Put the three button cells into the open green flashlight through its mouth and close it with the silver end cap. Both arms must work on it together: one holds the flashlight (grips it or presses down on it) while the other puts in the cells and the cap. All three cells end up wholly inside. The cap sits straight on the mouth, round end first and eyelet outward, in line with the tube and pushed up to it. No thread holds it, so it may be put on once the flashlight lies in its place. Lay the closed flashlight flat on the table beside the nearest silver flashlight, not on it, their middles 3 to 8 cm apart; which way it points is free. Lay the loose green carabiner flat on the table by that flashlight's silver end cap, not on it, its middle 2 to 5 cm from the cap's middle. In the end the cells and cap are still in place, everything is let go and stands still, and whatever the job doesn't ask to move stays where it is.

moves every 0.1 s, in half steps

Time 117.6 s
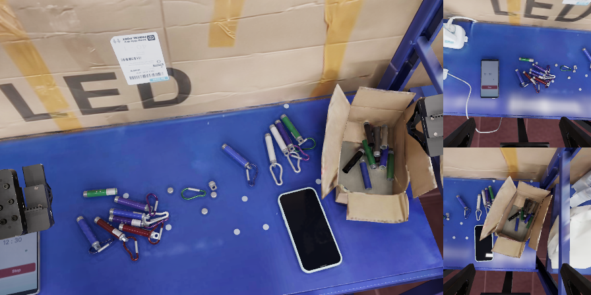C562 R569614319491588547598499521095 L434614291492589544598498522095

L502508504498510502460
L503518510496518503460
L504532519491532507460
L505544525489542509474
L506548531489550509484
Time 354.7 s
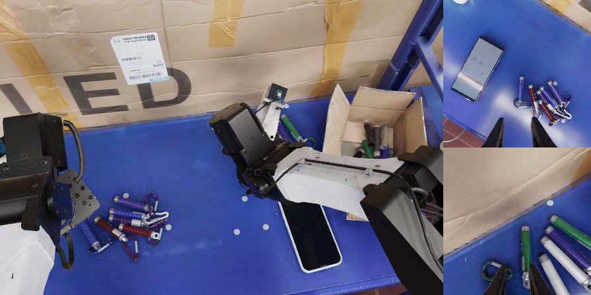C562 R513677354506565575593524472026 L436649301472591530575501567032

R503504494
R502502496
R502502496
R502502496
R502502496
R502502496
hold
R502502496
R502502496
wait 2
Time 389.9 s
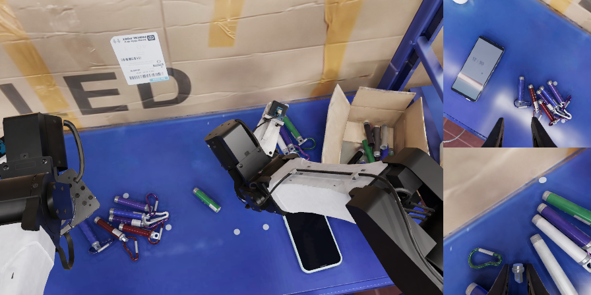C562 R513684349507568573591525468021 L436649301472591530575501567032

R500492500
R500492500
R500492500
R500492500
R500492500
R500492500
R500494500
R500494500
R500494500
R502494502
R502494502
R500494502
R500494500
R500494500
R500494500
R500494500
R500494500
R500494502
R502494502
R502494502
R500494500
R500494500
R500494500502500502489
R500494500502500502489
R500492502502500502494
R500492502
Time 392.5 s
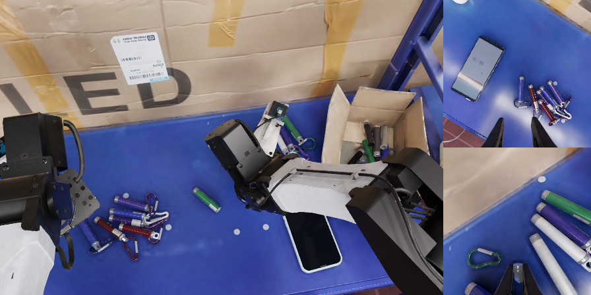C562 R513684349507568573591525467012 L436649301472591530575501567032

R500492502
R498492502
R498492502
R498492502
R498492502
R498492502
R498492502
R498494502
R500496502
hold
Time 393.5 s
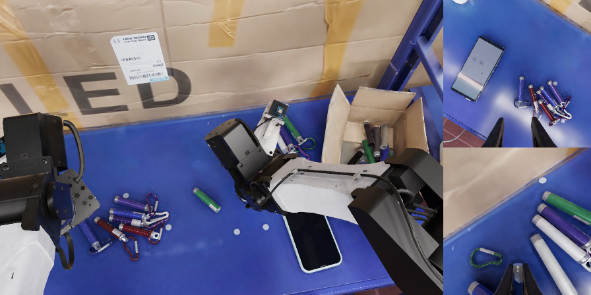C562 R513683349507568573591526468012 L436649301472591530575501567032

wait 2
R500484500
R500470498
R499448494
R499432492
R494440483502488496500
R489452475503476492500
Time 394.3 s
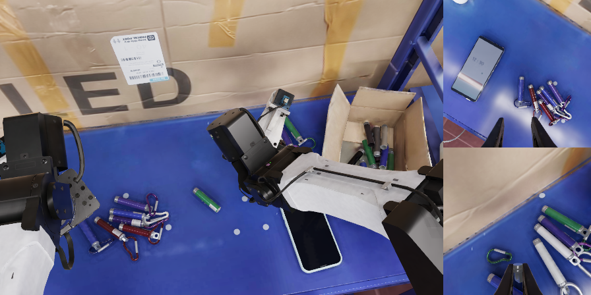C562 R513672348504566575591528470012 L436649301472591530575501567032

R483480458501462488500
R480502447500454484500
R474510447500448482500 L517506506493498493500
R466504450504444484500 L537514514488498486500
R463496455506446487500 L559524525478494479500
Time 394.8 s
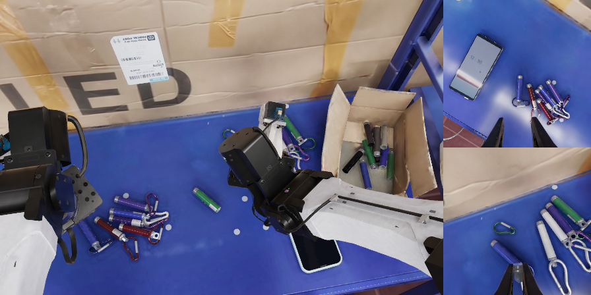C562 R511671338490567573598520495012 L438650302474593527574501567032

R463494459507448489500 L579530528473494473500
R467494470507458491500 L568526518477492475500
R470498468507458491500 L569528510475490473500
R470500464505456491500 L573528509471488470500
R474500467505462493500 L569524510473490473500
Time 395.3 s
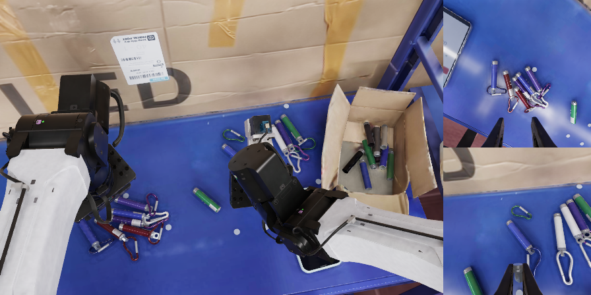C562 R508670330475567570597514520012 L451655310488598514573500568032

R472498464505460493500 L575530511471490472500
R470498462507456493500 L580530508467488470500
R472500464505460493500 L570524506471490474500
R472500462505458491500 L574528505469490472500
R469498460507456491500 L578528501465490470500
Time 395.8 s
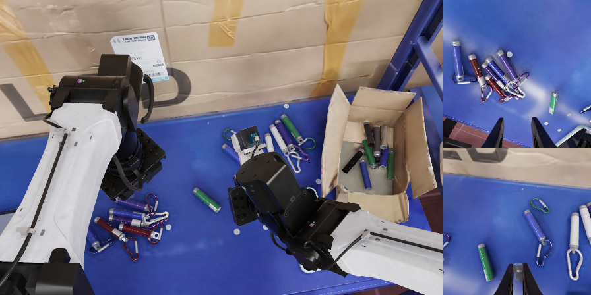C562 R504670324464567564591510541012 L464660316502600500570498571032

R474502463505462493500 L570524502469490474500
R473502460505460493500 L576528503465492472500
R473502458505456491500 L581530500461490469500
R476502461505462493500 L569524498465492474500
R475506459505458491500 L563536493468492478500
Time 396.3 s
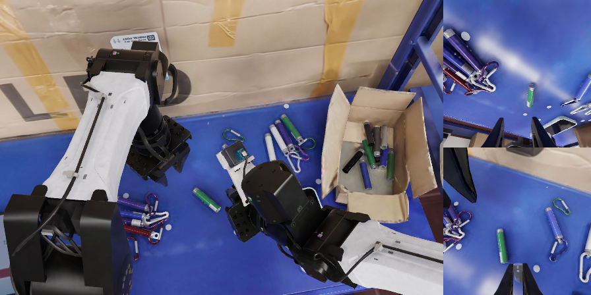C562 R501668317453567557580504560012 L476666323517598487568498574032

R477512459503456490500 L554540488474494485500
R480516465501462490500 L542532489479494487500
R483526476501474492500 L533536492483496492500
R484532486500484496500 L527534495487496494500
R485536492498490496500 L522536499490496497500
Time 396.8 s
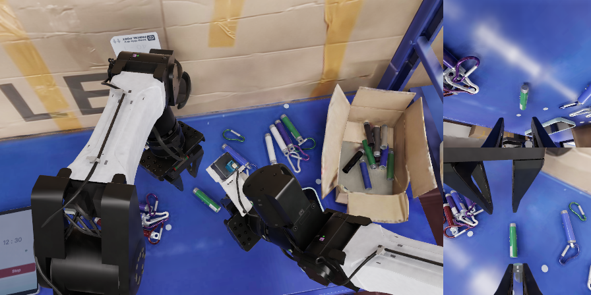C562 R499670314447568551570501571012 L482672323522596481567500575032

R485538494498492498500 L522536501490496497500
R486532496498494498500 L517528496492496497500
R486524496500494500500 L515526494490498497500
R488522497500494500500 L513526493490498497500
R488524497500494500500 L515528492488498497500
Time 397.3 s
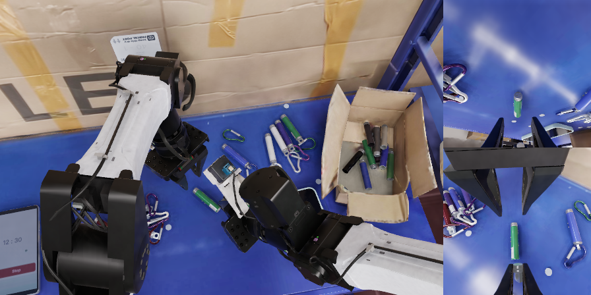C562 R498672314447568551570501572012 L483675325522596481566499575032

R491528495498494498500 L515530492490498497500
R491528495498494498500 L517528494490498497500
R491526495498494498500 L515522492490498497500
R493522495 L512522487488498497500
R493522493 L510518487490498499500
